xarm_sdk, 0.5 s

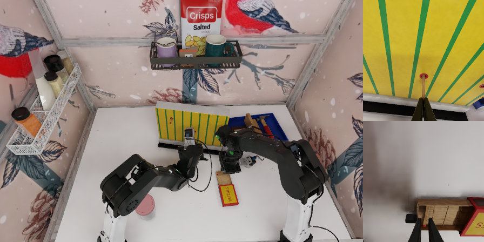R 314 -130 31, -2 9 -100, -99 -12 1, 11. L 416 9 129, 95 -18 -25, -14 -97 17, 4. Camera -121 64 888, 65 0 -76, -2 -100 -1
right.set_servo_cartesian([314.3, -130.4, 31.1, 179.4, 5.2, -83.0])
right.set_gripper_position(98)
left.set_servo_cartesian([416.1, 9.3, 128.8, 144.8, -72.4, 25.9])
left.set_gripper_position(32)

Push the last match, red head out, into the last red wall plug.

right.set_servo_cartesian([309.4, -133.5, 32.1, 178.2, 4.8, -82.4])
right.set_gripper_position(90)
left.set_servo_cartesian([416.2, 11.0, 126.9, 146.9, -72.3, 24.1])
left.set_gripper_position(0)
